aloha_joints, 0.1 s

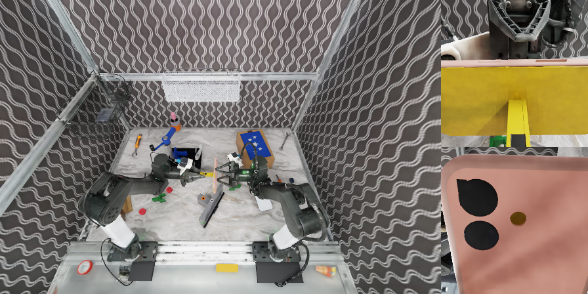R joints 17 91 33 51 -72 82, 272 -56 198, 2 100 -4, 2 -4 -100, 93. L joints -23 100 39 56 70 5, 279 14 190, -5 -100 -4, -100 5 1, 14. Camera -105 -61 883, 62 0 -79, 0 -100 1
[-0.408, 1.745, 0.677, 0.985, 1.214, 0.080, 0.15, 0.293, 1.593, 0.576, 0.895, -1.254, 1.432, 0.99]

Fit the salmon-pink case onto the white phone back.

[-0.408, 1.745, 0.677, 0.985, 1.214, 0.080, 0.00, 0.311, 1.625, 0.583, 0.928, -1.228, 1.466, 1.00]
